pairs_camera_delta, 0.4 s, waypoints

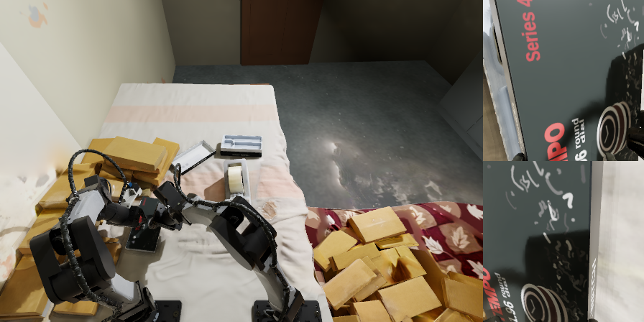R -295 224 852, -63 42 65, 77 43 47, 28. L -364 211 839, 25 42 87, 96 -2 -27, 48. Camera 849, 1 -63 -78

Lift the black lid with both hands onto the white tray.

R: position x=-7 y=-15 z=+12 rotation rx=-0.2 ry=-1.3 rz=-0.5 grip=-1 | L: position x=-5 y=-13 z=+12 rotation rx=-0.8 ry=-1.1 rz=-0.7 grip=-1
